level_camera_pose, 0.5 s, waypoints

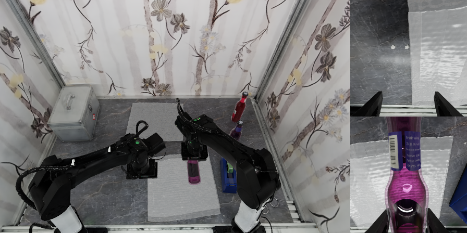R 82 772 392, 1 100 0, 100 -1 1, 49. L -121 796 326, 1 100 0, 100 -1 5, 72. Camera 891, 1 78 63, 100 -1 0
R520693348501600500600499501049 L470699332501600500600499505072

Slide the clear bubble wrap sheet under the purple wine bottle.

R537684351499600509600501502030 L486702334500600500600500506076
